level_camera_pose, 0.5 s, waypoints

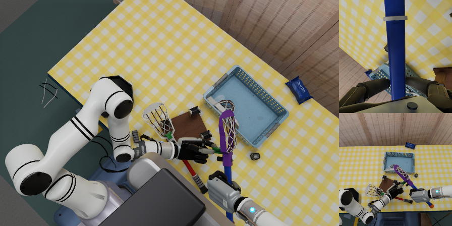R 198 902 -22, 50 79 36, -87 48 16, 21, tips -10 80 127, -9 125 135, -15 89 80, -33 88 75, -52 93 72. L 154 892 79, 79 -56 -25, 61 75 25, 14, tips -7 81 127, -5 121 134, 5 90 80, 22 91 75, 41 97 72. Camera 1110, 0 97 23, 100 0 0
R549726245550579536413548516021t500500500i500500500m500500500r500500500l500500500 L538723270579444475561575525014t500500500i500500500m500500500r500500500l500500500

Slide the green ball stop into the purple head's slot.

R549726244550579536413547516000i500499500 L541721269579444475561575525000
